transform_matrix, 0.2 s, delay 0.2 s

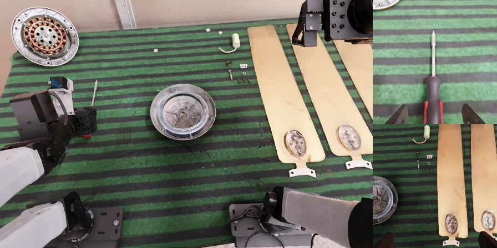R 276 -273 329, 50 0 -86, 2 -100 1, 95. L 287 265 67, 76 3 -65, 5 -100 1, 62. Camera -27 -20 587, 46 -2 -89, -3 -100 1
right matrix: 0.863 0.018 0.505 0.276 0.022 -1.000 -0.001 -0.273 0.505 0.012 -0.863 0.329; gripper: 0.095
left matrix: 0.649 0.051 0.759 0.287 0.039 -0.999 0.034 0.265 0.760 0.008 -0.650 0.067; gripper: 0.062

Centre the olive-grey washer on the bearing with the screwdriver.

left matrix: 0.654 0.054 0.755 0.285 0.041 -0.999 0.036 0.267 0.756 0.008 -0.655 0.035
